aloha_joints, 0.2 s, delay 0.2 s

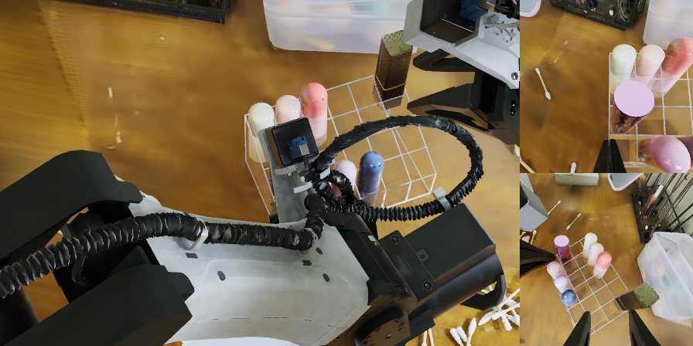R joints 4 129 109 -55 -53 -88, 469 -57 133, 9 81 -58, 97 6 24, 35. L joints -46 120 72 -30 -56 -76, 373 37 45, 68 49 -55, 58 -82 -1, 1. Camera -14 -44 765, 50 13 -86, 25 -97 0
[-0.809, 2.102, 1.264, -0.532, -0.977, -1.318, 0.01, 0.078, 2.248, 1.898, -0.962, -0.924, -1.544, 0.37]

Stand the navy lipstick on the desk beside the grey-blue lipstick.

[-0.812, 2.107, 1.260, -0.539, -0.971, -1.311, 0.00, 0.107, 2.309, 1.920, -1.170, -0.978, -1.661, 0.38]
